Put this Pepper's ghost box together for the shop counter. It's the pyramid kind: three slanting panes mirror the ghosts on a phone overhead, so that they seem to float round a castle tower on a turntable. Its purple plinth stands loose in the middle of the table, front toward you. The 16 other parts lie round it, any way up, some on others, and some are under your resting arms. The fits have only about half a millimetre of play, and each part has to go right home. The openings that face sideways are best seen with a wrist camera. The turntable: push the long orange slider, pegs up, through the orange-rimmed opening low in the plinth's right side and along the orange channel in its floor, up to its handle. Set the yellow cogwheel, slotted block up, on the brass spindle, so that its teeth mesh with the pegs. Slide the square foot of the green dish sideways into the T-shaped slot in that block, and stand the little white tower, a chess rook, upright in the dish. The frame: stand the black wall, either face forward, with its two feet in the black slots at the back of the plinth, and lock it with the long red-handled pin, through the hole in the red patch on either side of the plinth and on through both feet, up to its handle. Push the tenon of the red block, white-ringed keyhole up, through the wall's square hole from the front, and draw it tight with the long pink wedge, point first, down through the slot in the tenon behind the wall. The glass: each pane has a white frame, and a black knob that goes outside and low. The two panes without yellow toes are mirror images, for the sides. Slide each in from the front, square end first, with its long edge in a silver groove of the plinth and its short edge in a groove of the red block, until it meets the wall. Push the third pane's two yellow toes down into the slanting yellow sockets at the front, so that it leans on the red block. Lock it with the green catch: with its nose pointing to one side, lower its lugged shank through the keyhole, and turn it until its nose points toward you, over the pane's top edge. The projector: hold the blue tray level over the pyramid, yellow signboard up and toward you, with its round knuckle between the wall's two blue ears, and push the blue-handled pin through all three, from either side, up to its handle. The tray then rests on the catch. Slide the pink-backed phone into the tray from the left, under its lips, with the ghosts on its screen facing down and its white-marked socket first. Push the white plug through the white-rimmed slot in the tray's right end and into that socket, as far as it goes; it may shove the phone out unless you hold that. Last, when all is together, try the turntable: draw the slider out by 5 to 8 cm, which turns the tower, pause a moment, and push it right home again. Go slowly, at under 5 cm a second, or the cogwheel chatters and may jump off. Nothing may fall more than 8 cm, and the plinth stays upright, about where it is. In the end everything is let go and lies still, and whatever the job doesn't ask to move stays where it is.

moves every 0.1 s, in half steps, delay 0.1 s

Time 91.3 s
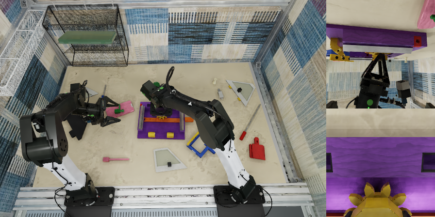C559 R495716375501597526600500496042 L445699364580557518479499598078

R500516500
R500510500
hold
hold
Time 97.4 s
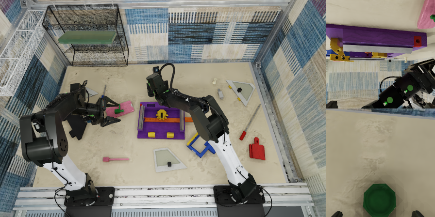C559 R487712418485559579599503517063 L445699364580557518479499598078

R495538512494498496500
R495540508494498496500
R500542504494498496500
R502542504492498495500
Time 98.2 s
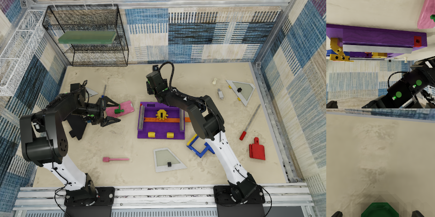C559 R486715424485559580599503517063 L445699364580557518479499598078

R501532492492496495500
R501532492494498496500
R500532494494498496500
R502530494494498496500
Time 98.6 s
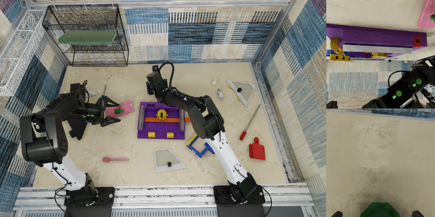C559 R486716424484559579598503517063 L445699364580557518479499598078

R500522494
R500508496
hold
R500496500
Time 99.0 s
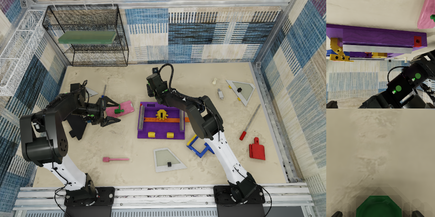C559 R486720423485562577598501518063 L445699364580557518479499598078

R500496500
R500496500
R500496500
R500496500
R500496500
R500496500
R500496500
hold
R500498500500500500460
R500500500500500500460
R500500500500500500460
R500500500500500500463
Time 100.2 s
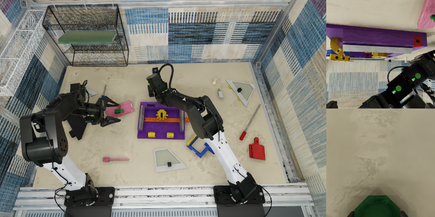C559 R486720423485562577598501518038 L445699364580557518479499598078

R500500500500500500463
R500500500500500500463
R494474494500498500490 L508502499508506503500
R489448489500496500490 L516502497517512507500
R487432465500488500490 L522504498525518510500
R486418443500482500490 L524502498531520512500
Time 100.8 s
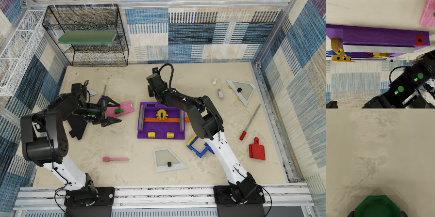C559 R486720422485562577598501519038 L447699363581557516482497598078

R483408434504480502490 L518498501533518513500
R474410426506476504490 L516494503537518513500
R470422419506474506490 L516492505539518513500
R476438422506474506490 L516492505539518513500
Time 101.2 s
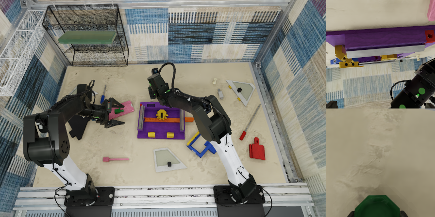C559 R487712412480565574596500527038 L451701362580558515492486599078

R480442420508474507490 L522492506543522515500
R484440421509474509490 L524490506547524516500
R482442444509480509490 L515490507539518513500
R482440442511478509490 L515488507541518513500
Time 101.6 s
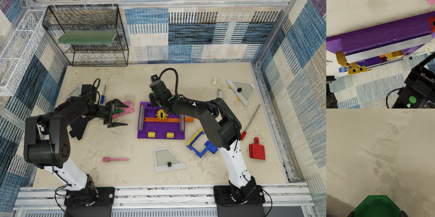C559 R487710399472567569592499538038 L456701361579559514504471596078

R485442437511478511490 L517490507545520514500
R492456443508482507490 L515490507539516513500
R491456439509480509490 L517486507541518511500
R491456435511478509490 L519486512545518514500
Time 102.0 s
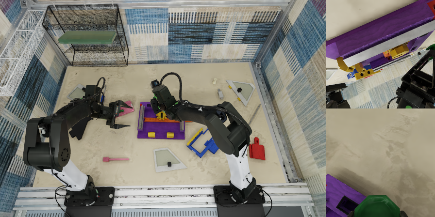C559 R487707389466566567589500546038 L459701360578560515514459590078

R495466439507482509490 L515486509539516511500
R492466443509482509490 L519484510543518511500
R490466447511482511490 L519484510549520512500
R499478440509482509490 L525482508553524512500
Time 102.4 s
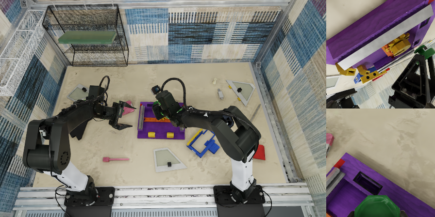C559 R489706380460566564585500553038 L462701359578561516524448582078

R499480438509480509490 L530480506557526513500
R496480446509482511490 L519480514547518510500
R498482448509482511490 L507482517536510507500
R495484456509484511490 L498482520526502504500
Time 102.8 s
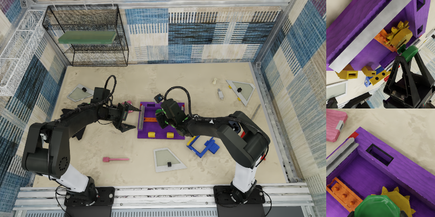C559 R492709370455566561581500559038 L467701358578561516535437569078

R495484461509486509490 L497484518522500504500
R497486468509486509490 L497484516518500503500
R498488474509488511490 L497484514518500503500
R497484482509490511490 L497484514516500501500
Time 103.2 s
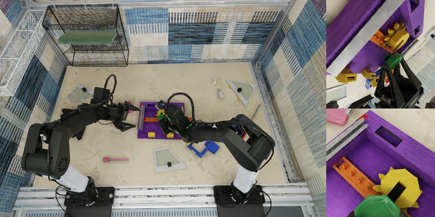C559 R494711364452566558577500563038 L467700359577561519536434566078

R494484496509492511490 L497490510510500501500
R492482505509494509490 L498498504
R491484509509494509490 L498502502
R494490506506494506490
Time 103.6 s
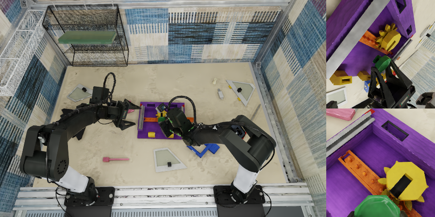C559 R495712362449564558575500566038 L467698360577560522537430561078

R497498510504496504490
R499504512
R499508516
R495508512
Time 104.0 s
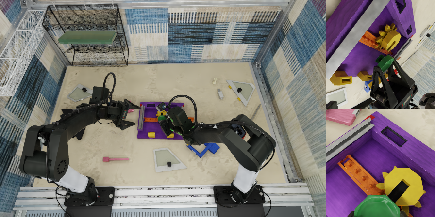C559 R494712364448562558574500567038 L467698360577560522537430561078

R493500509
R489492507504498506490
R489488507506498506490
R489490507506498506490
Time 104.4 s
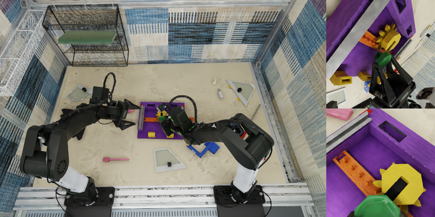C559 R495713364448563557574500567038 L467698360577560522537430561078

R491492507504498504490
R494496506
R496498504
R498496504
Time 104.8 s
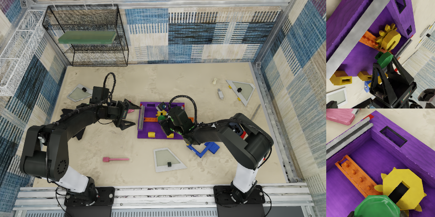C559 R494713364446562558574501568038 L467698360577560522537430561078

R498496504
R498496504
R498496502
hold
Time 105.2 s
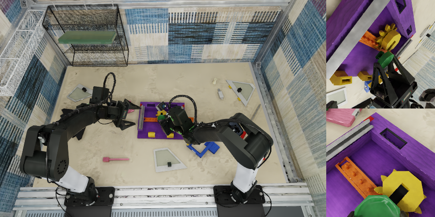C559 R494712365446561558573501568038 L467698360577560522537430561078

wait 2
R502500504498502498490
R501500508
R501502510
R506508506
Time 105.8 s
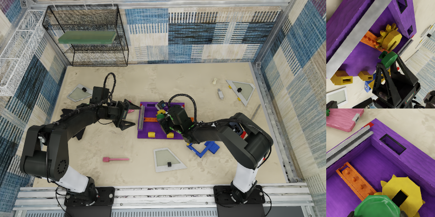C559 R493711366445560559574501568038 L467699360577560522537431562078

R508514503496502496490
R510516505496502496490
R509516507496502496490
R509516509496502496490
